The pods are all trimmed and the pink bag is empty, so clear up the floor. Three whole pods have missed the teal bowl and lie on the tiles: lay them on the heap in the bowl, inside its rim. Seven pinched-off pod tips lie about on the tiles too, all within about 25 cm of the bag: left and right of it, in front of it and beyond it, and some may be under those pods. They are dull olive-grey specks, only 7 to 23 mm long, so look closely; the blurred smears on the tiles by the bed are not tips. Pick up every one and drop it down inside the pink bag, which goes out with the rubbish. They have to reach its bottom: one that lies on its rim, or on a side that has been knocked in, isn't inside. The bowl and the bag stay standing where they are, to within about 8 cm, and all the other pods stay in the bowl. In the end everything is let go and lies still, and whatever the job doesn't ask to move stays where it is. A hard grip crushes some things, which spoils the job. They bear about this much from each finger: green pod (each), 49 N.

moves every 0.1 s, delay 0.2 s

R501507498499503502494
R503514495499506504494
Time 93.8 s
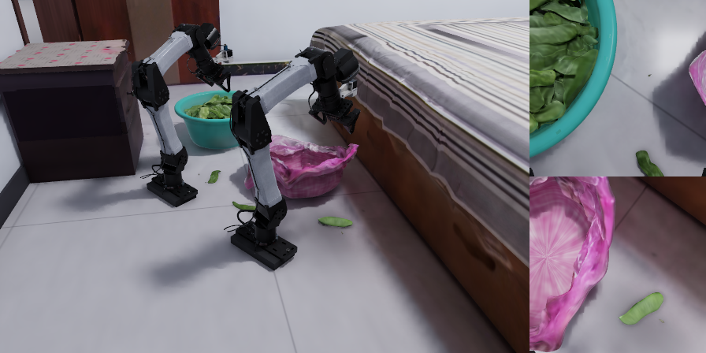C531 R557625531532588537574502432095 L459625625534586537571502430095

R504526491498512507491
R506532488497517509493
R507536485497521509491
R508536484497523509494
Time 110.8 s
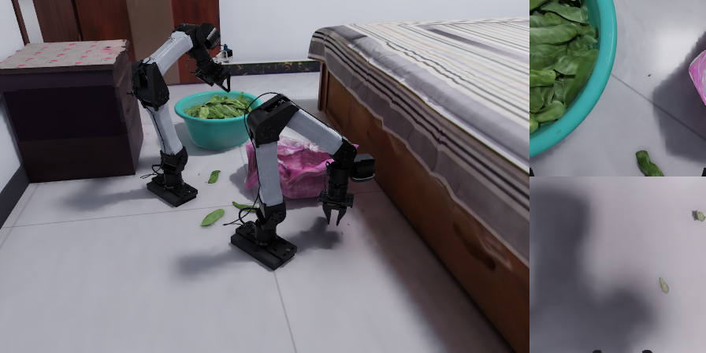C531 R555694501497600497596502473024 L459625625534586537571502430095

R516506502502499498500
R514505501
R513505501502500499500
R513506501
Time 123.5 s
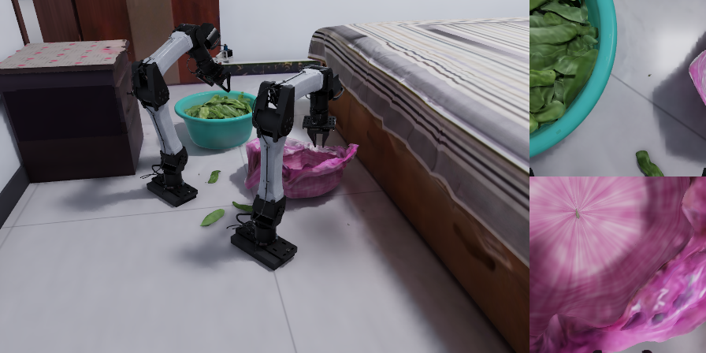C531 R548652552508598516597495478023 L459625625534586537571502430095

R509502456500501503500
R509507459500501503500
R510510461501501503500
R510513464501501502500
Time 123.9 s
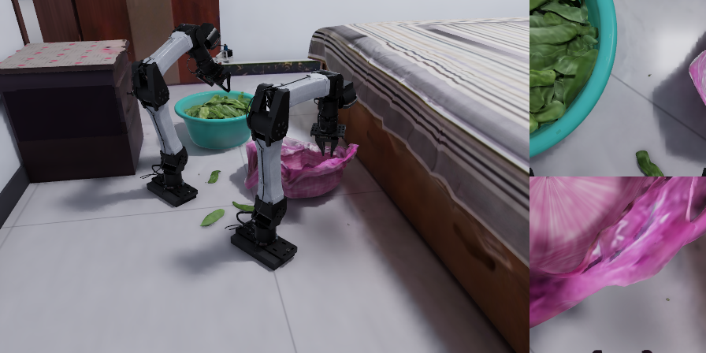C531 R553653537507599513596497473023 L459625625534586537571502430095

R512514467502501501500
R513517470503501500500
R515519471503501499500
R516522474503501499500
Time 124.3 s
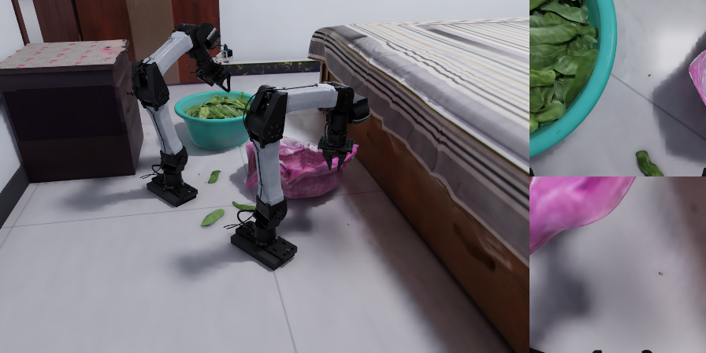C531 R557660524503600509595499470023 L459625625534586537571502430095

R517523476503501498500
R517526480503500498500
R517529482502500499500
R517534487501499500500
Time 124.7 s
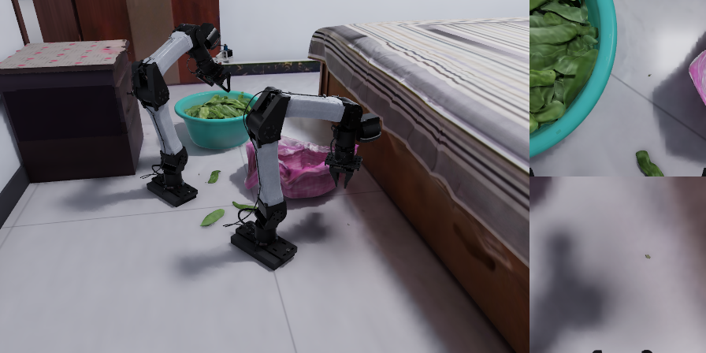C531 R561669514503600508594500466023 L459625625534586537571502430095

R517538491500499500500
R516540497499497500500
R515538500498496499500
R514526501498497498500
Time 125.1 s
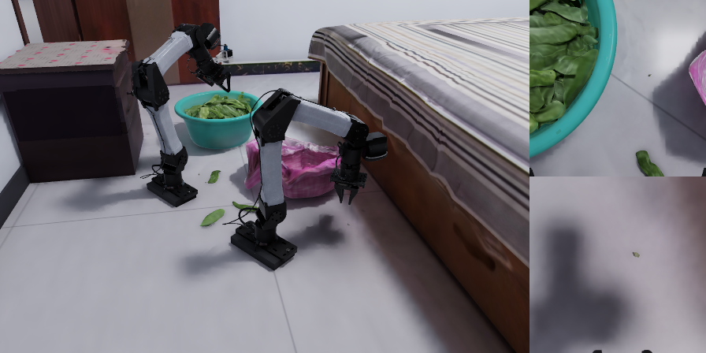C531 R565681509500600506594502467023 L459625625534586537571502430095

R512521504498497498500
R511517506498496498500
R508518507498496500500
R505517506498496501500
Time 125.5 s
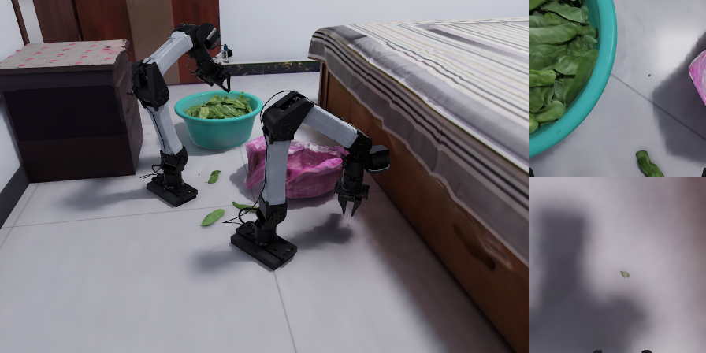C531 R568690509500600503595501470023 L459625625534586537571502430095

R504514504498497501500
R502508502
R501507502
R500507502499499501500
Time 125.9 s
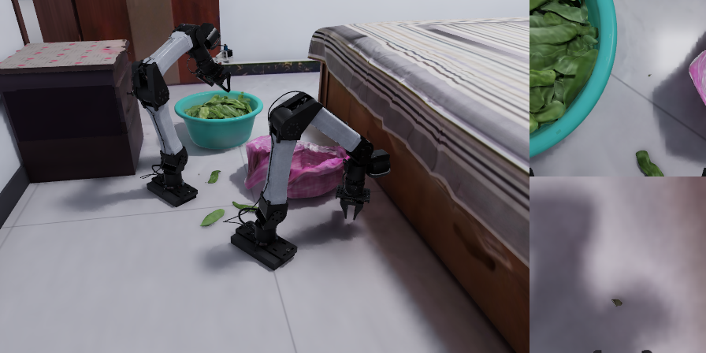C531 R570695511500600501597500474023 L459625625534586537571502430095

R499509503
R499510503499498502500
R499509503499498502500
R499506502
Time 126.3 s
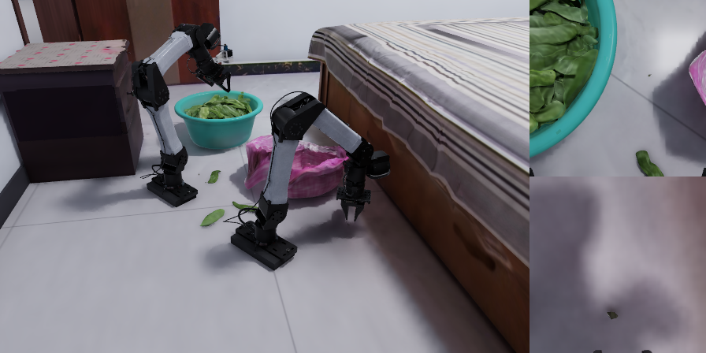C531 R571697512501600500597499476023 L459625625534586537571502430095

R498503501
R498501500
R498501499
R498501499
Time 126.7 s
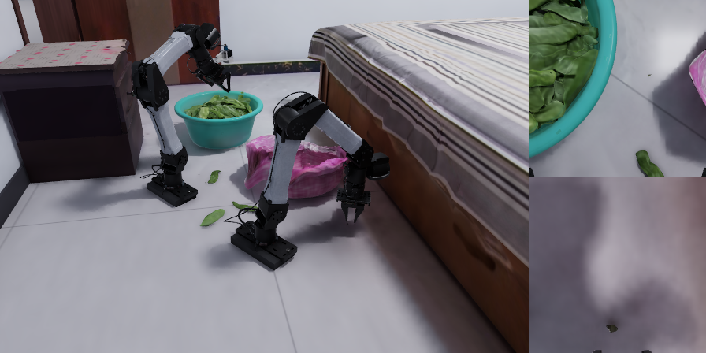C531 R571699513500600499597499477023 L459625625534586537571502430095

R497501499
R497501499
R498500500
R498500500
R498500500
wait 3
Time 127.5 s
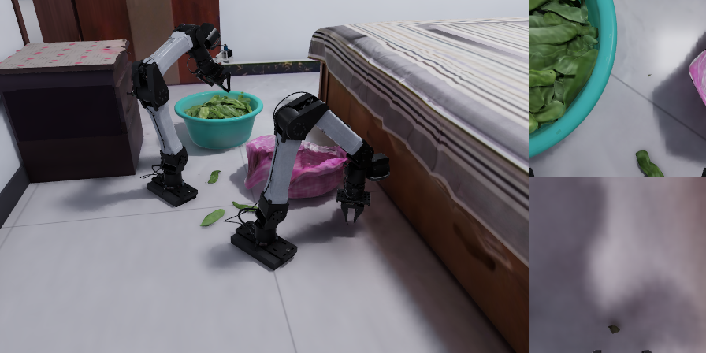C531 R571699513499600499597500477023 L459625625534586537571502430095

hold
hold
hold
R500503503
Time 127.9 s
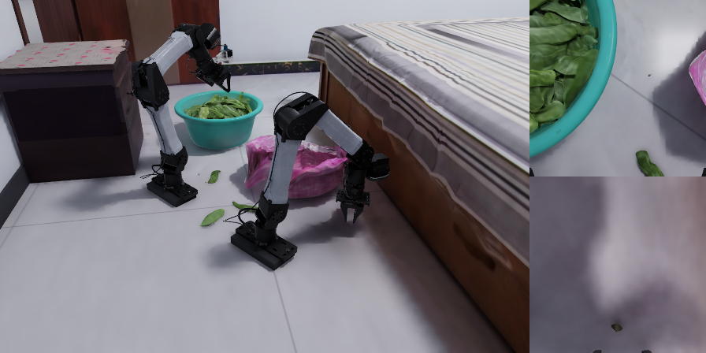C531 R570700513499600499597501477023 L459625625534586537571502430095

R499508504
R499510505
R499511504
R499511503
R499510502
R499509502
R499509502
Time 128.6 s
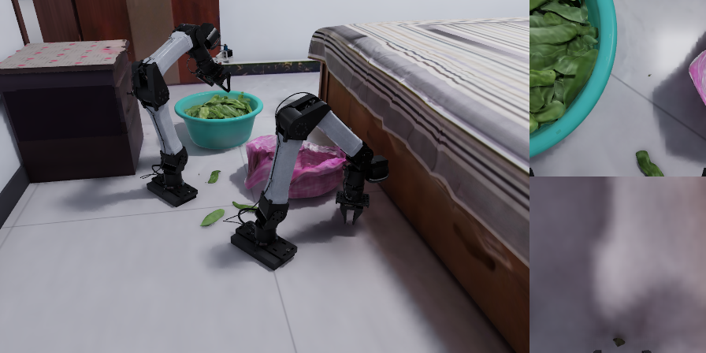C531 R570702513499600499598501478023 L459625625534586537571502430095

R500507502
R499506502
R499505502500502500495
R498505502500502500495
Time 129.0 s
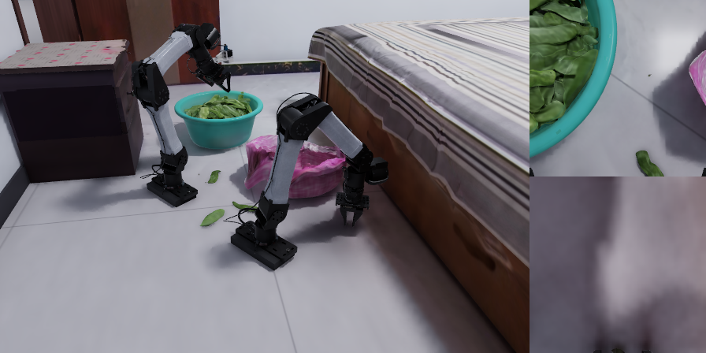C531 R570703513499600499598501478023 L459625625534586537571502430095

R498504501500502500495
R499503501500501500495
R499503501500501500495
R498503500500501500495
